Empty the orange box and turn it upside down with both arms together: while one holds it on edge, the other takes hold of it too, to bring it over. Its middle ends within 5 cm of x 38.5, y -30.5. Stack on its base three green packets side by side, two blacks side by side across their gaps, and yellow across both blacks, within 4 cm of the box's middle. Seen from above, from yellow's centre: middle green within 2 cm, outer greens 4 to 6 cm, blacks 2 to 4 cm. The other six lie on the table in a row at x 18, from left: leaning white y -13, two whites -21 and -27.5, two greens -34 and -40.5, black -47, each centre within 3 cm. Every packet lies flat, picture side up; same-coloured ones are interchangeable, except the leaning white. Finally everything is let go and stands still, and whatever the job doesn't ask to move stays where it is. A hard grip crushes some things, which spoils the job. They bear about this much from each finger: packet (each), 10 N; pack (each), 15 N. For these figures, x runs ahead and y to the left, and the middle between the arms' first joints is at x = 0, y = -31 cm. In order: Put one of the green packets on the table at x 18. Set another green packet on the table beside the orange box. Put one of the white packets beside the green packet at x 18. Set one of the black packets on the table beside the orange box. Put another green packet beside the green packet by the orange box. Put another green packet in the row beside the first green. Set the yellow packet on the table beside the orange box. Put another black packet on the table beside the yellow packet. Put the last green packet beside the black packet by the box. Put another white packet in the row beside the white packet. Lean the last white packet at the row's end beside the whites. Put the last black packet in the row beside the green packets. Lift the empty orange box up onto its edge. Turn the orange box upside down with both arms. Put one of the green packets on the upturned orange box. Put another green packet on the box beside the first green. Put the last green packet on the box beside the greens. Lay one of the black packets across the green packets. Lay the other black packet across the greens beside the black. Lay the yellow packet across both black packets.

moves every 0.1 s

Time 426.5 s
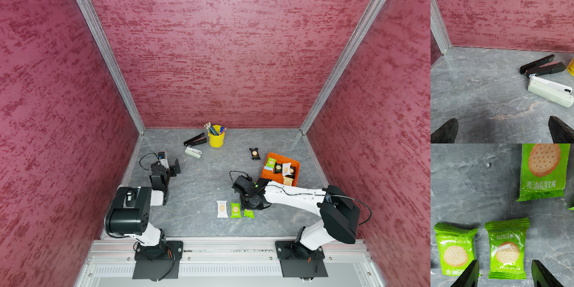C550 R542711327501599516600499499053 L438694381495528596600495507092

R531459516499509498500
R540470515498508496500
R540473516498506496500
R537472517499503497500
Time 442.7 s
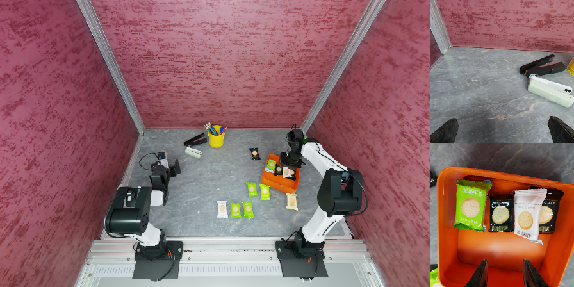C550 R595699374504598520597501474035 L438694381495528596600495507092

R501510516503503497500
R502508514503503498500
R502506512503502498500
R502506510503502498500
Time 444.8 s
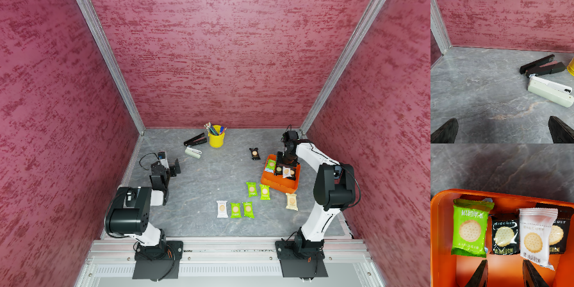C550 R595705380507597523596500471035 L438694381495528596600495507092

R505521504500503501500
R504523505500503501500
R503521508501503500500
R503519509502503500500
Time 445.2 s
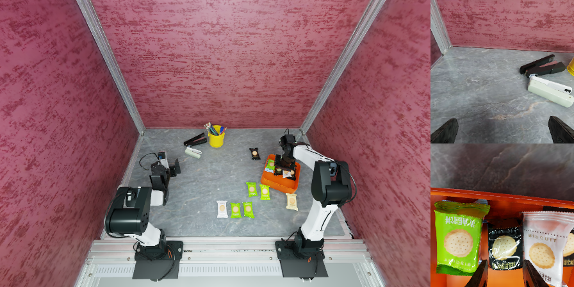C550 R595713381508598520595499469035 L438694381495528596600495507092

R503512507503502500500
R503505505
R503499505
R503497505
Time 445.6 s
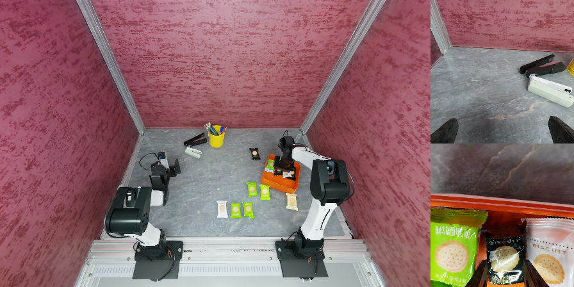C550 R595716381508597521595499469035 L438694381495528596600495507092

R502497503
R499497503501500500509
R496498503500500500509
R496498502500500500505
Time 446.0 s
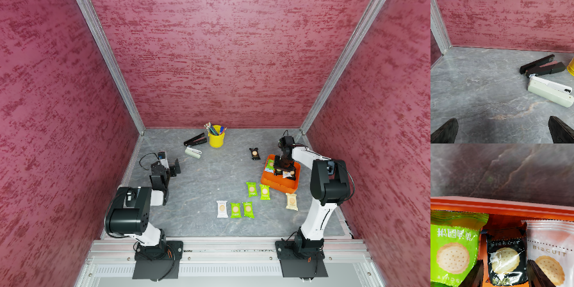C550 R595716382508597522595500468043 L438694381495528596600495507092

R497498502
R500502502
R501505502
R502507502
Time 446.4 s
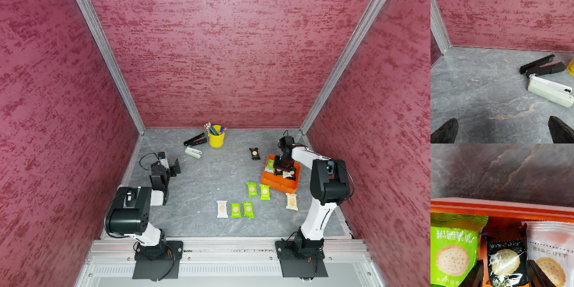C550 R595717382508597523595500468043 L438694381495528596600495507092

R501507501
R500508500
R500510499
R500512498
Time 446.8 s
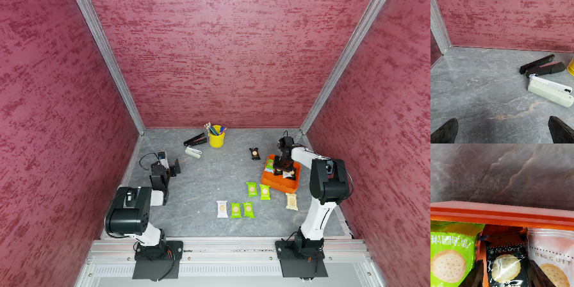C550 R595718383508597523595500468043 L438694381495528596600495507092

R500512498
R499509498
R499506498
R499504498
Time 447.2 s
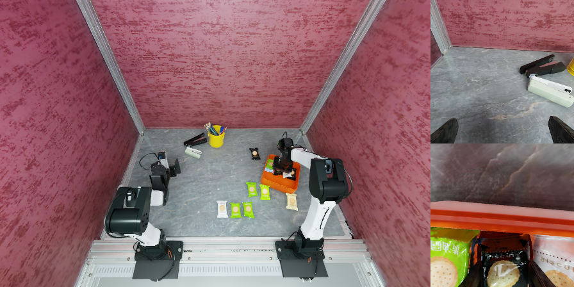C550 R595720383508597523595500468043 L438694381495528596600495507092

R499503498
R499503498
R499503498
R499503498
R499503498
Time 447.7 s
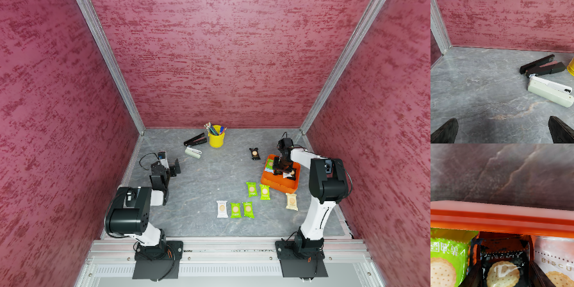C550 R595720383508597523595500468043 L438694381495528596600495507092

R499502498
hold
hold
R500500500500500501494
R499500500500500501494
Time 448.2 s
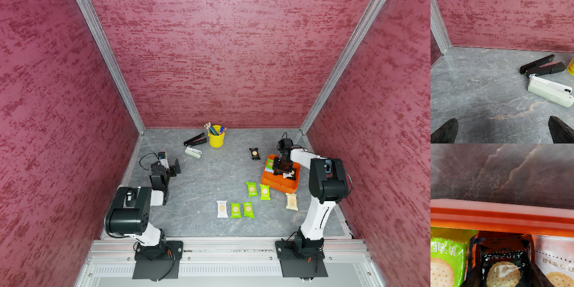C550 R595721382508597523595500468041 L438694381495528596600495507092

hold
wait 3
R499491499
R497482498
R497463496
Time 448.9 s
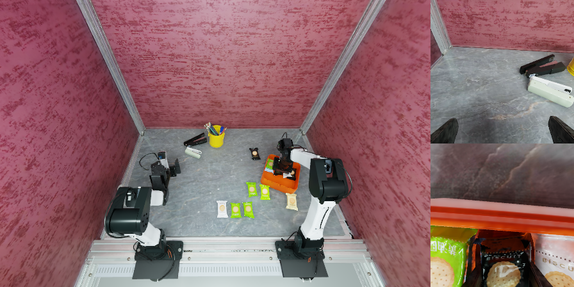C550 R595721382508597521595499468039 L438694381495528596600495507092

R496445494
R492430489
R489422483505500500500
R484428469503500500500
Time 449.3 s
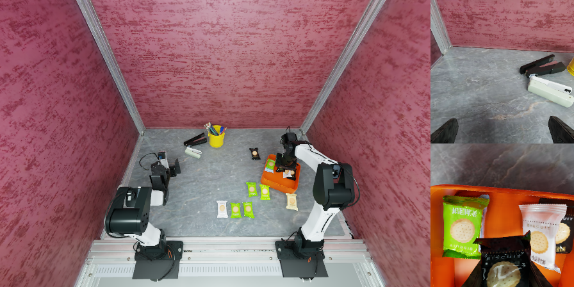C550 R593705378507597522595500469039 L438694381495528596600495507092

R480437460
R486456469
R494472481
R500484492501503499500
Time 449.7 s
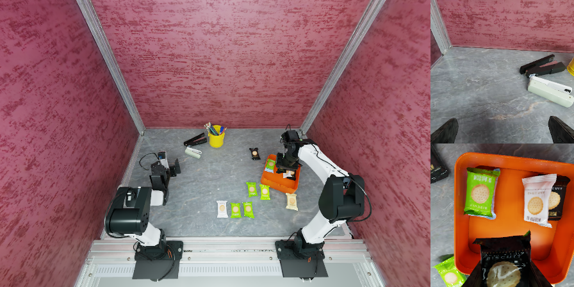C550 R589695370506598521596500470039 L438694381495528596600495507092

R501488497502503499500
R501487500503502498500
R501487501503502499500
R501488502504501499500
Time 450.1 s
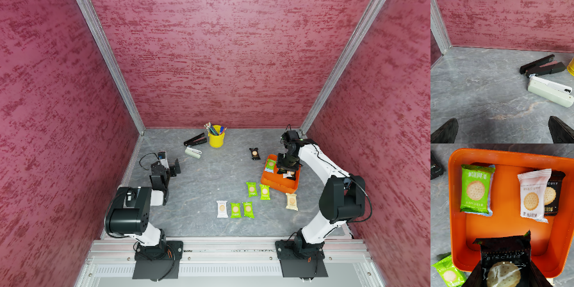C550 R589694368507598519595499468039 L438694381495528596600495507092

R500490503503501499500
R499495502
R499499502
hold
